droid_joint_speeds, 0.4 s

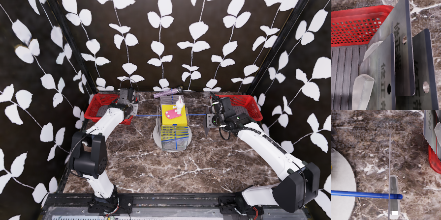R joints 25 80 71 -42 12 14, 355 -183 208, 65 6 -76, 9 -100 0, 2. L joints -9 97 76 -25 -11 4, 470 261 155, 67 9 -73, -8 -98 -19, 19. Camera -129 55 874, 63 0 -78, 1 -100 1

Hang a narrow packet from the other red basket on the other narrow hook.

[0.25, 0.14, 0.09, -0.01, 0.24, 0.30, 1.00, 0.10, 0.00, 0.00, -0.01, -0.04, 0.17, 0.79]
